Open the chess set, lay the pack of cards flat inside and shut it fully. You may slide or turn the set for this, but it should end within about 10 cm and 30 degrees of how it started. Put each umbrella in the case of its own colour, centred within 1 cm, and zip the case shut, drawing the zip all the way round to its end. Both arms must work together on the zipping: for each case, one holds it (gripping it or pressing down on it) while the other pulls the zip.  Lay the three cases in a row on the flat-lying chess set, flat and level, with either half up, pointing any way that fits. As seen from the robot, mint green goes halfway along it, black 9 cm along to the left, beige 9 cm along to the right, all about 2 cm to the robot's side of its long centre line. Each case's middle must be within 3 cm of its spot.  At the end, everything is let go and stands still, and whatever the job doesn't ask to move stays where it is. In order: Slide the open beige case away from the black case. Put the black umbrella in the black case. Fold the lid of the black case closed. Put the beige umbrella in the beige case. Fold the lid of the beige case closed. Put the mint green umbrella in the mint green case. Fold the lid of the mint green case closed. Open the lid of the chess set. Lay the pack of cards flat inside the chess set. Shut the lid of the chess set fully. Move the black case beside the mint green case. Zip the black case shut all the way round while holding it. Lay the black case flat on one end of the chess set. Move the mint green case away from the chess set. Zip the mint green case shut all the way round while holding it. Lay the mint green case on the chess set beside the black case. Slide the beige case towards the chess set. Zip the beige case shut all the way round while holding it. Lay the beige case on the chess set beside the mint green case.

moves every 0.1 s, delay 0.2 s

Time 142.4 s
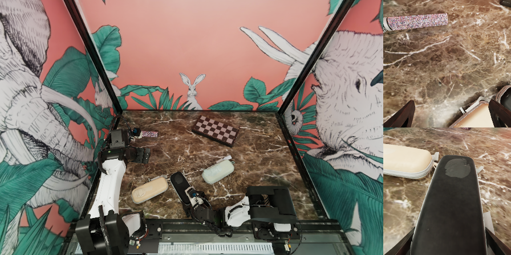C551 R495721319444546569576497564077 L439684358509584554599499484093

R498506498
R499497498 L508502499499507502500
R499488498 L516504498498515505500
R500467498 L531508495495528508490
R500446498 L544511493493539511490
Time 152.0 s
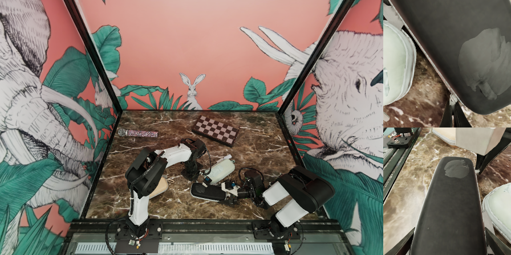C551 R533721320410544506505498600077 L508722338520596482434499425004

R503507499497502496490 L500498500
R503507499497502496490 L500498500
R503507499497502496490 L499498500
R503507499497502496490 L500498500
R503507499497502496490 L500498500
R503507499497502497490 L499498500
R503507499497502496490 L499498500
R503507499497502496490 L499498500
R503507499497502496490 L499498500
R503507499497502496490 L499498500
R503507499497502496490 L499498500
R503507499497502497490 L500498500
R503507499497502496490 L500498500
R503507499497502496490
R503507499497502497490
R503507499497502497490 L500498501
R503507499497502496490 L500498501
R503507499497502496490 L500498500
R503507499497502496490 L500498501
R503507499497502497490 L500498500
R503507499497502497490 L500498500
R503507499497502496490 L500498501
R503507499497502496490 L500498501
R503507499497502496490 L500498501
R503507499497502496490 L500498501
R503507499497502496490 L495497502500493499505
R503507499497502496490 L491497504500486499500
R503507499497502496490 L486497503500478499500
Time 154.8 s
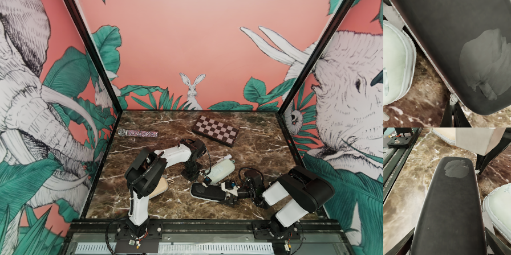C551 R533721320410544506505498600077 L508722338520596482435499424004

R504507500497503496490 L486498502500474499500
R504506500497503497490 L486498501500471499500
R504506500497503497490 L487498501500470499500
R504506500498503497490 L488498500500469499500
R504506500498503497490 L489498500501468499500
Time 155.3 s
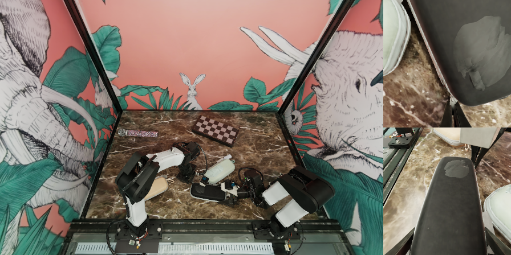C551 R533721320410544505505498600077 L501722335524596487457499410004

R504506501498503497490 L491498499501467500500
R504506500498503497490 L492498499500467500500
R504506500498502497490 L492498499500466500500
R504506500498502497490 L492498499500466501500
R504506500499502497490 L492498497500465501500
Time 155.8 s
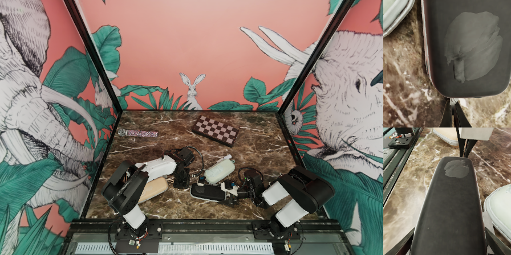C551 R533721320410544505505499600077 L497722329528596493489496401004

R504507499499502497490 L492499496500465502500
R505506499499502497490 L492499492499470502500
R505507499498502497490 L491499490498475502500
R505507499498503497490 L492499490498474502500
R505506499499503497490 L494499491499470503500
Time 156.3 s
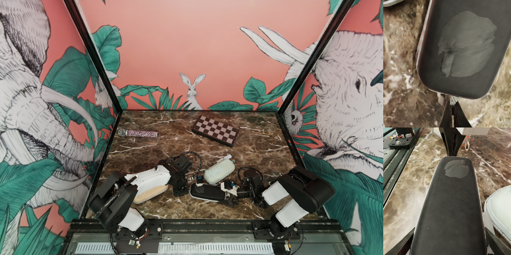C551 R532721320410544504504499600077 L496722322531595498520491402004

R506507500499503497490 L496499491499467503500
R507507502499504497490 L497500492499465503500
R507507502499504496490 L499500493498464502500
R507507502500504496490 L500500494498463502500
R507507503500504496490 L503500492498464501500
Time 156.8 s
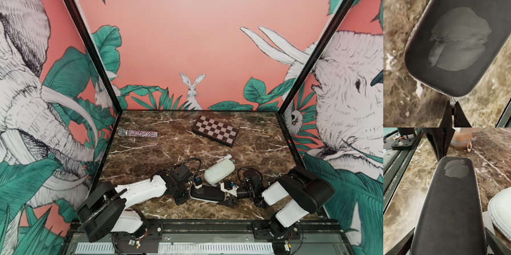C551 R532721319410544502503500600077 L497721316531595505548489413004

R507507504500505496490 L505500492498464500500
R507507505500505496490 L506501493498464499500
R507507505500505496490 L507501494498464499500
R507507505500505496490 L510500494498464498500
R507507505500505496490 L514500493497465497500
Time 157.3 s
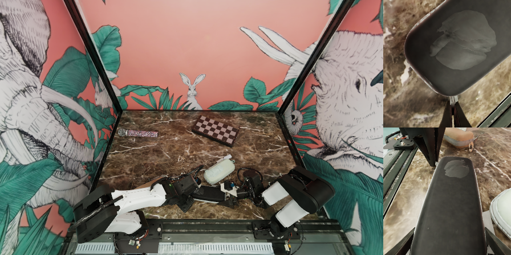C551 R532721318410544501501501600077 L500721311527595515578488438004

R507507507500506496490 L517500495497465496500
R507507507500507496490 L519500497497465496500
R507507507500507496490 L524499497497471495500
R507507507500507496490 L528499498497477494500
R507507507500507496490 L533499498497486492500
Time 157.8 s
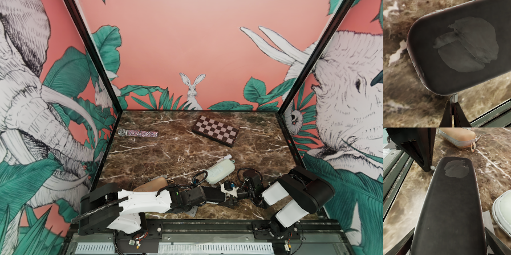C551 R532721318410544501501500600077 L505721307523595522593485467004

R507507507500507496490 L536498498497492490500
R507507507500507496490 L530498499498495491500
R507507507500507496490 L530498499498497492500
R507507507499507496490 L531498500498498493500
R507507507499507496490 L533498500498499493500
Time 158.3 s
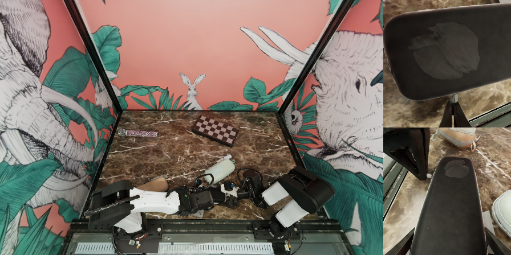C551 R532721318410544501501500600077 L510722307524595522595482475004

R507507507499507496490 L531497500499499493500
R507507507499507496490 L526497501499499493500
R506507507499507496490 L525497501499499494500
R506507507499507496490 L526497501499499494500
R506507507499507496490 L528497501499499494500
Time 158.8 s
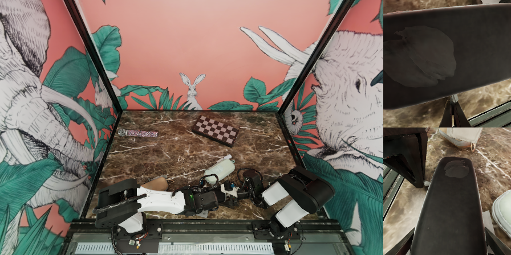C551 R532721318410544501501500600077 L515722306525595521595481474004

R507507507499507496490 L527497501499499494500
R507507507499506496490 L525497502499499494500
R507507507499506496490 L522497502499499494500
R506507507499506496490 L520497502500498494500
R506507507499507496490 L519497502500498494500
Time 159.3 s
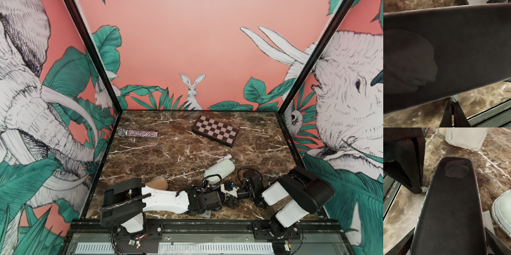C551 R532721318410544501501500600077 L518722306525595520594481473004

R506507507499506496490 L519497503500498494500
R507507507499507496490 L519497503500498494500
R506507507499506496490 L518497503500498494500
R507507507499506496490 L518497503500498494500
R506507507499507496490 L518497503500498494500
R506507507499506496490 L518497503500499494500
R507507507499507496490 L518497503500499494500
R507507507499507496490 L517497503500499494500
R507507507499506496490 L516497503500499494500
R506507507499506496490 L516497503500498494500
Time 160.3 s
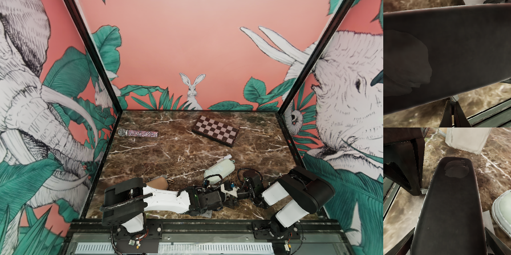C551 R532721318410544501501500600077 L519722306525595520594480473004

R506507507499506496490 L515497503501498495500
R506507507499506496490 L515497503501498495500
R506507507499507496490 L515497503501499495500
R507507507499506496490 L514497503501499495500
R507507507499507496490 L514497503501499495500
R506507507499506496490 L514497503501499495500
R507507507499506496490 L514497503501499495500
R506507507499506496490 L514497503501499495500
R506507507499507496490 L513497503501499495500
R506507507499507496490 L511497503501499496500
R506507507499507496490 L509497503501499496500
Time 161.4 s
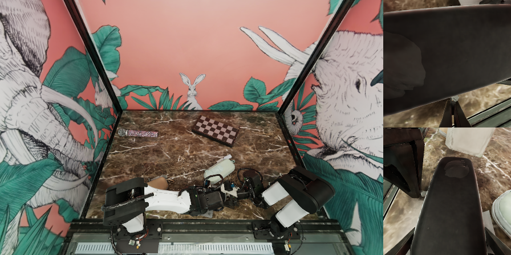C551 R532721318410544501501499600077 L520722306527594520594479474004

R506507507499507496490 L507497503501499497500
R506507507499507496490 L506497503501499497500
R506507507499507496490 L505497503
R506507507499506496490 L505497503
R506506507499506496490 L505497503
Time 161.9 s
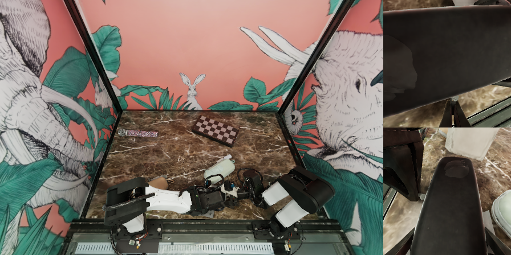C551 R532721318410544501501499600077 L521722306528594519594478474004

R506507506499506496490 L504497503
R506506507499506496490 L504497503
R506506507499506497490 L504497503
R506507507499506497490 L504497503
R505507506498506497490 L502498502501499498514
R505507506498505496490 L499499501501499498512
R505507506499505496490 L498500502502499499520
R505506505499504497490 L495500504503499501512
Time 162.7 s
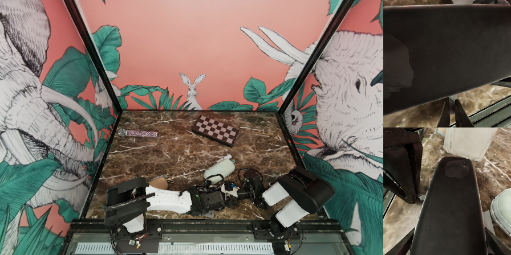C551 R532721318410544503503499600077 L523722304531594517593474474019

R505506505499504497490 L493500506504499501507
R505506504499504497490 L493500507504499502500
R504506503499503497490 L493500507504499502500
R504506503499503497490 L493500507504498502500
R504506503499503497490 L491490506504498502500
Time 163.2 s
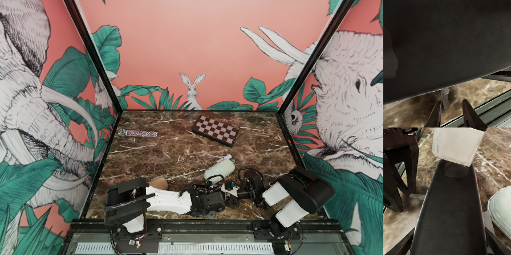C551 R532721319410544504504499600077 L523722304531594516593473474027

R504506503499503497490 L490479506504498502500
R504506502499503497490 L487465506504499502500
R504506502499503497490 L488451507505499500500
R504506502499503497490 L485454511503512500510
R504507502498502497490 L479466515502525502510
R504507502499502497490 L474481521502539501518
R504506502499502497490 L473489524504548498513
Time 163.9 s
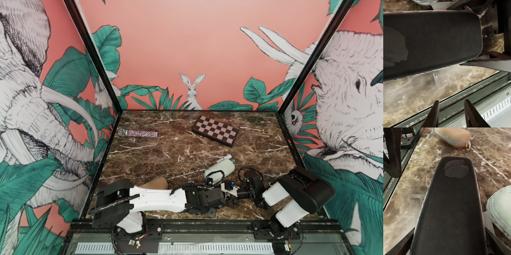C551 R532721319410544504504499600077 L521708306536593511589470464040

R504506502499502497490 L477491521507555491518
R504506502499502497490 L479493516509559486512
R504506502499502497490 L480496512515558480518
R504506502499502497490 L481498511520556474512
R504506502499502497490 L483500511526552470517
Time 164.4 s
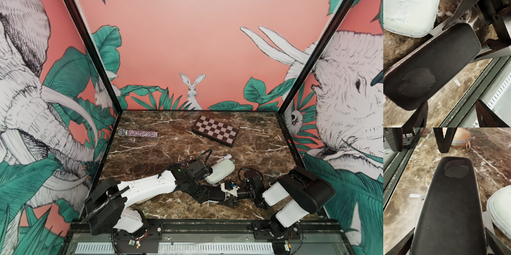C551 R532721319410544504504499600077 L514706316547588493558463427066

R504506502499502497490 L487496514531548465511
R504506502499502497490 L492494515535542464514
R504506502499502497490 L494493515536538465509
R504506502499502497490 L497494510530529472508
R504506502499502497490 L499495507524522479500
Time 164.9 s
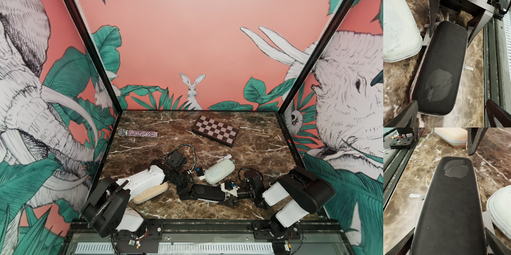C551 R532721319410544504504499600077 L507708322570570485503476403090

R504506502499502497490 L500495501516514487500
R504506502499502497490 L499496499511509492500
R504506502499502497490 L498498499506505496500
R504506502499502497490 L496500499504503498500
R504506502499502497490 L496501499
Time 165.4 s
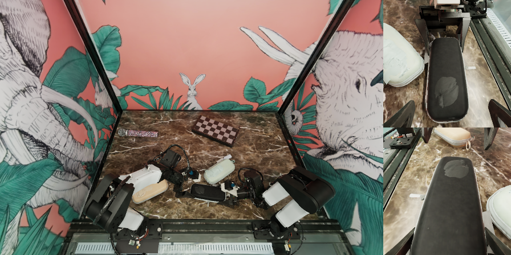C551 R532721319410544504504499600077 L508707324579559484483496402092

R504506502499502497490 L495502499
R504506502499502497490 L495502499
R504506502499502497490 L495502499
R504506502499502497490 L495502499
R504506502499502497490 L495502499
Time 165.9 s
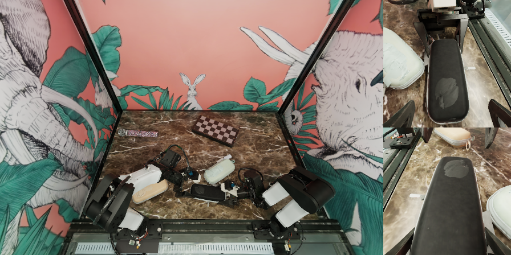C551 R532721319410544504504499600077 L508706323579559483481498402092

R504506502499502497490 L496502499
R504506502499502497490 L498501498
R504506502499502497490 L499500498
R504506502499502497490
R504506502499502497490
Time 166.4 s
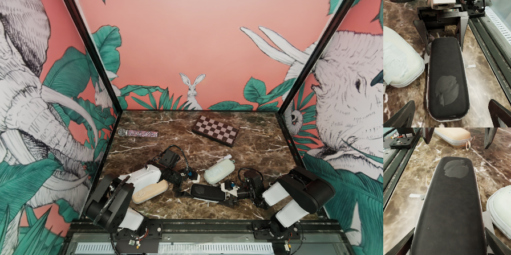C551 R532721319410544504504499600077 L507707324579559484481498402092

R504506502499502497490
R504506502499502497490
R504506502499502497490
R504506502499502497490
R504506502499502497490
R504506502499502497490
R504506502499502497490
R504506502499502497490
R504506502499502497490
R504506502499502497490
R504506502499502497490 L504509501500498500500
R504506502499502497490 L509518502500497500500
R504506502499502497490 L512526504500496500500
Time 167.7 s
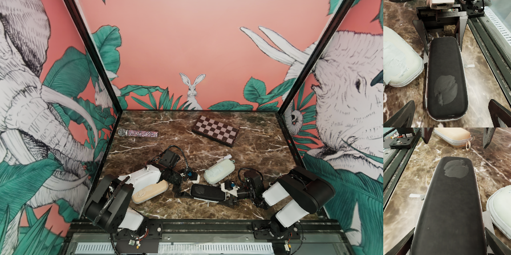C551 R532721319410544504504499600077 L506707323579559484481498402092

R504506502499502497490 L515530507500495500500
R504506502499502497490 L513530510501495501500
R504506502499502497490 L512528512503495500500
R504506502499502497490 L510525511503496501500
R504506502499502497490 L509523510503496501500
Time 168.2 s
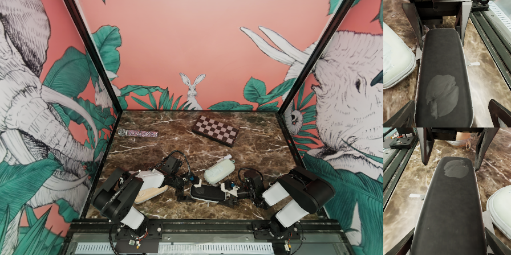C551 R532721319410544504504499600077 L510718322580558484483496402092

R504506502499502497490 L506517508502496502500
R504506502499502497490 L504510508502497501500
R504506502499502497490 L503505508502497501460
R504506502499502497490 L502505507501497502460
R504506503499503497490 L501505504500498502460
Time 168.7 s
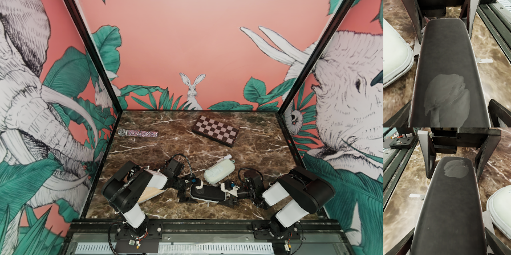C551 R532721319410544504504499600077 L512722323580558487484499401076

R504506503499503497490 L501505503499498502460
R504506503499503497490 L501506503499498502460
R504506503499503497490 L501505503
R504506503499503497490 L501506503
R504506503499503497518 L501506503
R504506503499503497518 L501506503
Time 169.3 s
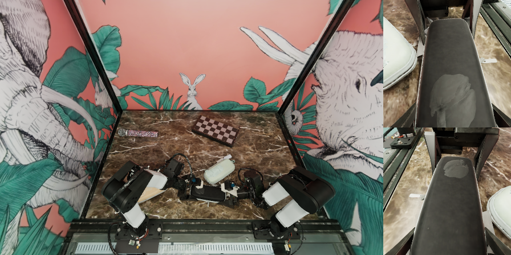C551 R532721319410544504504499600077 L512722323580558487484499401077

R504506503499503497516 L501506503
R499498496 L501506503
R501489495500497501500 L501506503499498502490
R503480494500497501500 L500506502499498502490
R507460492500496502500 L499506501499498503490
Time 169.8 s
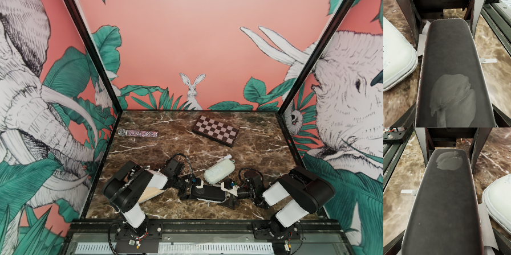C551 R534723321413548508510500600093 L512722324581557487485500401077

R507442488500494504500 L498506501499498503490
R501441485493496502500 L498506500499499503490
R497451480483499498500 L497506499499499503490
R491476472466505491489 L497506500499499503490
R487491470456511487489 L497506499499499503490
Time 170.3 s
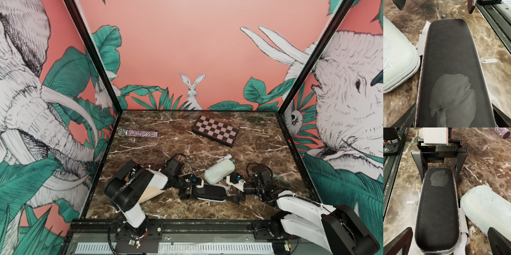C551 R538705324416551517519497598093 L513722324581557488485500401077

R483495473455519485487 L497505500499499503490
R482494478458526484493 L497506499499499503490
R481493481463532482488 L497506500499499503490
R480490484467536482492 L497506499499499503490
R478491486473541482487 L497505499499499503490
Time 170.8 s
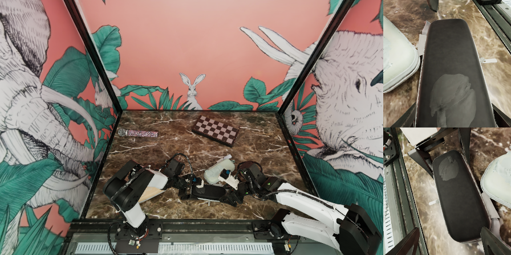C551 R535708315438578502548535580072 L513722324581557488485500401077

R477492486479545482491 L497505500499499503490
R476496484487549484486 L497506499499499503490
R475498484493551485490 L497506500499499503490
R476502485500552490486 L497505500499499503490
R476505487506551494491 L497505499499499503490
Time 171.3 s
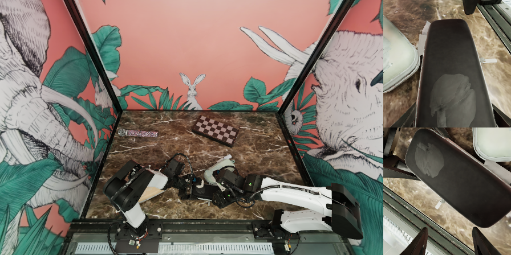C551 R529711309471595509590524537050 L513722324581557488485500401077

R480503491507540500493 L497506499499499503490
R482499494506530504500 L497506499499499503490
R486494497502519507500 L497505500499499503490
R485492496499510508500 L497505500499499503490
R484493492497503507500 L497506499499499503490
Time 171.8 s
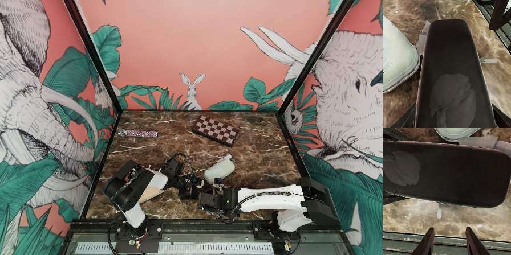C551 R527715308492595530599510494039 L513722324581557488485500401077

R483494490496500507500 L497505499499499503490
R483494489496498507500 L497505499499499503490
R483494489495497507500 L497505499499499503490
R483495489495497506500 L497506499499499503490
R483495489495497506500 L497506500499499503490
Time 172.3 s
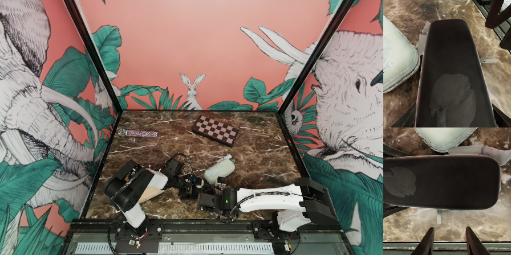C551 R527714309493594533599511488039 L513722324581557488485500401077

R483495488495497507500 L497505500499499503490
R483495488495496507500 L497505500499499503490
R483495488495496507500 L497505499499499503490
R483495488495496507500 L497505499499499503490
R483495488495496507500 L497505499499499503490
R483495489495496507500 L497505499499499503490
R483495488495496507500 L497505499499499503490
R484495489495497506500 L497505500499499503490
R484495490495497506500 L498505500499499503490
R484495490495497506500 L498505500
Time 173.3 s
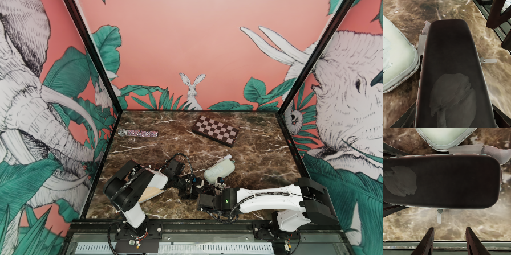C551 R527714309493594533599512488039 L513722324581557488485500401077

R485496490495497506500 L498504500
R486496490495497506500 L498504500
R486496490495497506500 L498504500
R486496490495497506500 L498504500
R486496490495497506500 L498504500
R486496490495497506500 L498504500
R487496491495497505500 L498504500
R490496494496498504500 L498504500
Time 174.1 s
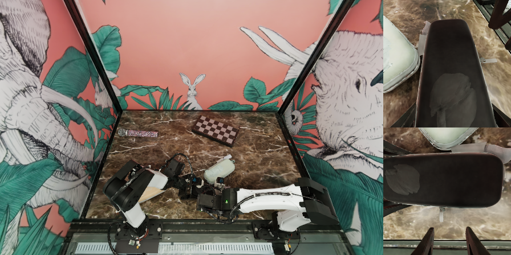C551 R526714308491595531598513489039 L513722324581557488485500401077

R494497496498499503500 L498504500
R497499498 L498504500
R498499498 L498504500
R498499498 L498504500
R496503499499505501506 L498504500
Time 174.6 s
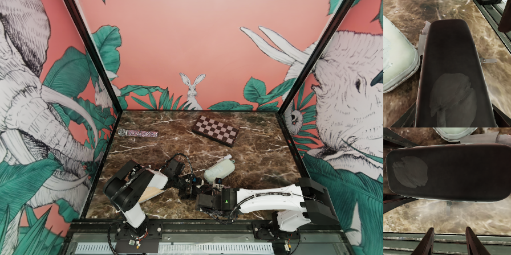C551 R524713307488595529598516489039 L513722324581557488485500401077

R494506499499511501506 L498504500
R493512501499511500505 L498504500
R495517502500509500500 L498504500
R498518504500506500500 L498504500
R499516505501504500500 L498504500
R502516505 L498504500
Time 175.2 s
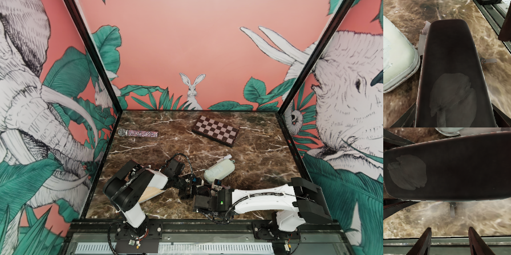C551 R520716307488595529596518480046 L513722324581557488485500401077

R505517505501502498500 L498504500
R506516505501502498500 L498504500
R506516505 L498504500
R505516506501501497500 L498504500
R506515506501501497500 L498504500
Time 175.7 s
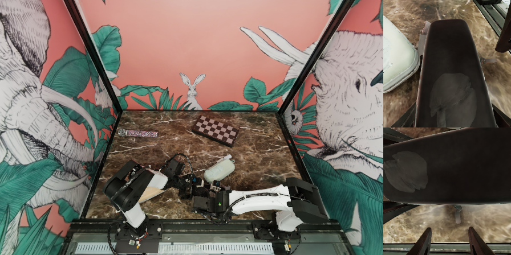C551 R519719307487595529596519480046 L513722324581557488485500401077

R507513505501501497500 L498504500
R508510504500501497500 L498504500
R508509504500501497500 L498504500
R508508504500501497500 L498504500
R508509503500501497500 L498504500
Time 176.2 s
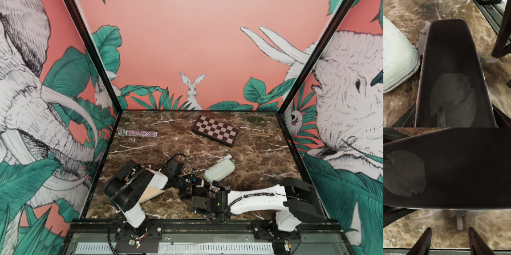C551 R519721307487595529596519479046 L513722324581557488485500401077

R508509502500500496500 L498504500
R508509502500500496500 L498504500
R509509502500500496500 L498504500
R508508502500500497500 L498504500
R508508502500500497500 L498504500
R508508502500500497500 L499504500
R509508502500500496500 L498504500
R509508502500500496500 L498504500
R508507502500500497500 L498504500
R507506502500500497500 L498504500
R507506502500500497500 L498504500
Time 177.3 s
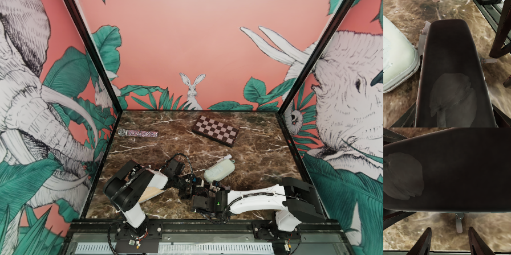C551 R519722308488595529596519479046 L513722324581557488485500401077

R506505502 L498504500
R506505502 L498504500
R506505502 L498504500
R506505501 L498504500
R506505501 L498504500
R505505501 L498504500
R505505501 L498504500
R505505501 L498504500
R505504501 L498504500
R505504501 L498504500
R507504501501500497488 L498504500
R508504502501500497488 L498504500
R510504503500500498481 L498504500
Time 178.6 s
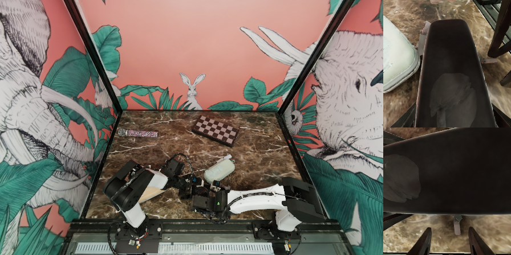C551 R520722308488595529596518478038 L513722324581557488485500401077

R511504503501500498488 L498504500
R508502503501500498472 L498504500
R503499502501499500478 L498504500
R501497502501499500493 L498504500
R502497502501499500495 L498504500
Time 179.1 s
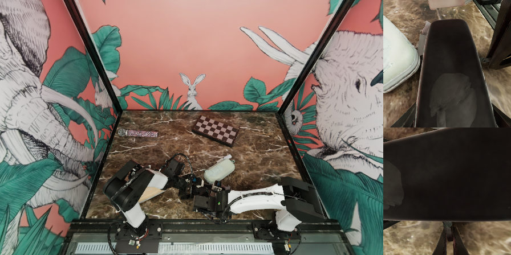C551 R522724308491595529596516478006 L513722324581557488485500401077

R502497502501499500495 L498504500
R501497502501499500495 L498504500
R501497502 L499504500
R501497502 L499504500
R502497502 L498504500
R501497502 L498504500
R501497502 L498504500
R501497502 L498504500
R501497502 L498504500
R501497502 L498504500
R501497502 L498504500
R501497502 L498504500
R501497502 L499504500
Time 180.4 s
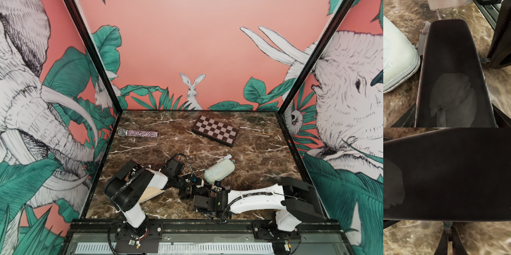C551 R522724308491595529596516479006 L513722324581557488485500401077

R501498502 L498504500
R501498501 L498504500
R501498501 L498504499
R501498501 L498504499
R500498501 L498504499
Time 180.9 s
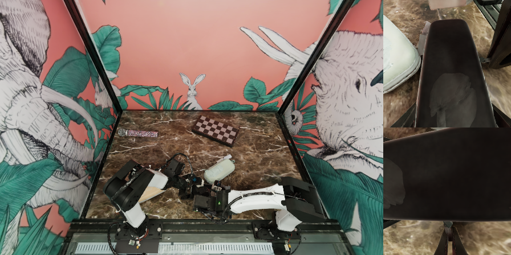C551 R523724309491595529597516479005 L513722324581557488486499401077

R500498501 L498504499
R500498501 L498504499
R500498501 L498504499
R500498501 L498504499
R500498501 L498504499
R500498501 L498504499
R500498501 L498504499
L498504499
L497504499
R505498497501494501505 L498504499
R510497493501486501500 L498504499
R515498490500479501500 L497504499
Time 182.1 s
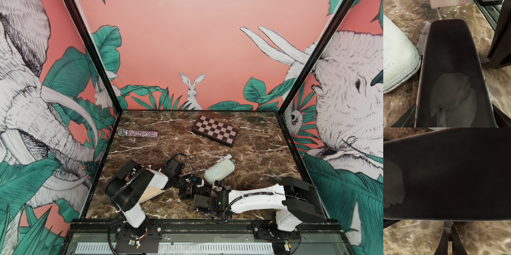C551 R523724308490595529597516480005 L513722324581557488486499401077

R516499489500475500500 L496504500
R517500490500475499500 L496505501
R517500491499477499500 L496505502
R517500492499477499500 L495505503502499502490
R517501493498477500500 L495505504502499503490
